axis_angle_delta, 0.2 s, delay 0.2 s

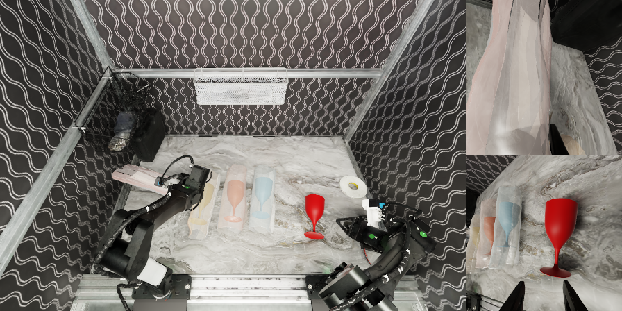R 170 -328 171, 65 41 -64, -7 -81 -59, 41. L 363 284 128, 64 52 -57, 76 -28 59, 3. Camera -120 56 908, 63 0 -78, 0 -100 0

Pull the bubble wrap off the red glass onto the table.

right rotation: 0.26 0.82 -0.52 0.1; gripper: 4.2
left position: 1.5 1.0 -2.4; rotation: 0.24 -0.53 0.81 3.8; gripper: 0.0
